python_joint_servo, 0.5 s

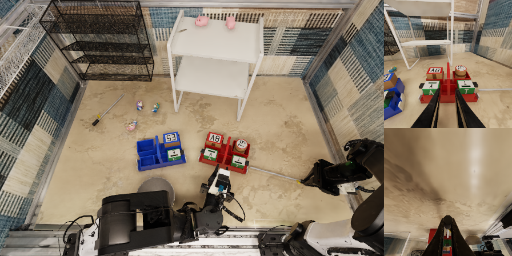R joints -39 89 49 -57 -16 67, 194 -402 48, 7 29 -95, -96 30 2, 13. L joints -81 125 46 78 -63 1, 216 -93 114, 95 -31 -3, -31 -95 -3, 24. Camera -2 0 744, 52 1 -86, 0 -100 -1
right.servo_j([-0.677, 1.553, 0.856, -0.999, -0.285, 1.171])
right.gripper.move(0.013)
left.servo_j([-1.413, 2.174, 0.803, 1.354, -1.095, 0.021])
left.gripper.move(0.024)

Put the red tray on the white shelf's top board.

right.servo_j([-0.663, 1.521, 0.853, -0.995, -0.300, 1.184])
right.gripper.move(0.001)
left.servo_j([-1.416, 2.172, 0.813, 1.395, -1.120, 0.029])
left.gripper.move(0.023)
